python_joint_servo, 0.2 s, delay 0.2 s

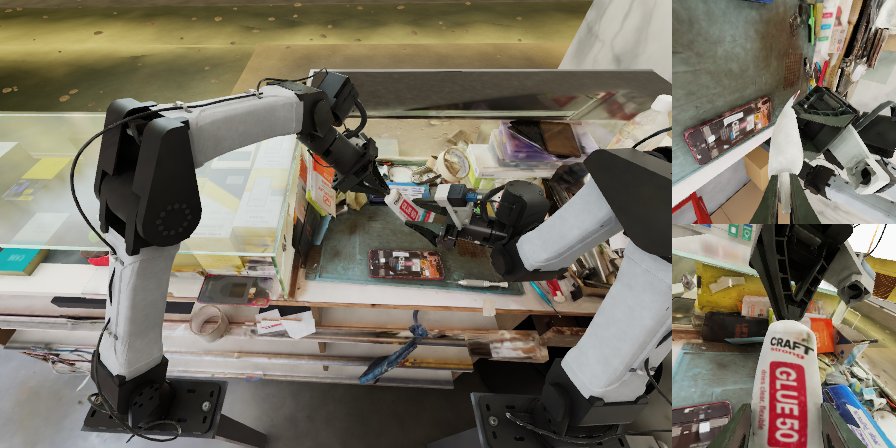R joints 6 110 29 68 -61 -28, 344 -130 115, 39 92 -10, 89 -34 29, 49. L joints -33 125 110 -51 44 -42, 356 -62 164, -14 -75 -65, 4 -66 75, 10. Camera -72 1 573, 64 5 -77, 5 -100 -2
right.servo_j([0.096, 1.914, 0.507, 1.192, -1.070, -0.485])
right.gripper.move(0.049)
left.servo_j([-0.576, 2.182, 1.920, -0.892, 0.776, -0.728])
left.gripper.move(0.010)

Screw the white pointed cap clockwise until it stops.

right.servo_j([0.100, 1.916, 0.510, 1.202, -1.081, -0.485])
right.gripper.move(0.038)
left.servo_j([-0.579, 2.180, 1.925, -0.909, 0.768, 0.191])
left.gripper.move(0.003)
